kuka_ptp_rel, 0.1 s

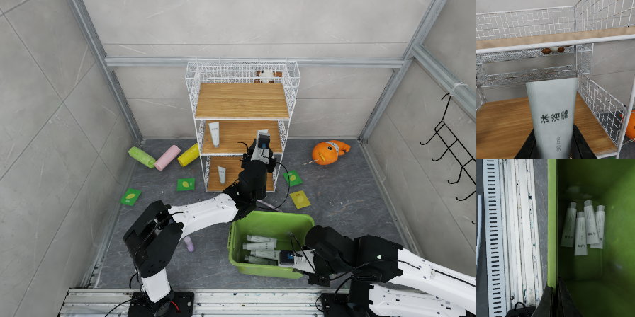R joints 66 48 46 -58 -6 -19, 70 -105 160, 11 50 -86, 99 -8 8, 3. L joints -51 101 69 37 -44 10, 411 -7 324, 99 -11 7, -10 -99 -10, 28. Camera -129 59 883, 65 1 -76, 1 -100 0

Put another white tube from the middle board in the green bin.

R: GRIP(0.0)
L: PTP_REL {A1 -0.33, A2 -3.06, A3 -1.34, A4 -4.69, A5 2.50, A6 -0.42}
L: GRIP(0.0)
